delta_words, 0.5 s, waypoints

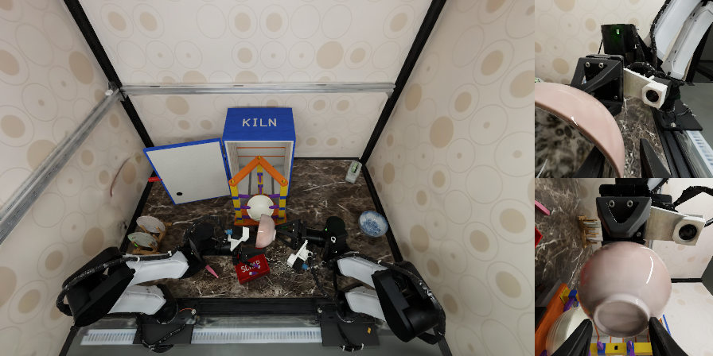R 37 705 350, -99 0 17, 0 -100 1, 50. L -22 705 299, 100 5 3, 3 0 -100, 32. Camera 907, 0 77 64, 100 0 0

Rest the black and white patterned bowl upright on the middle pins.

R right 1 down 1 near 1 tipaway 0 close 9 L right 6 up 2 away 2 tipaway 0 close 6
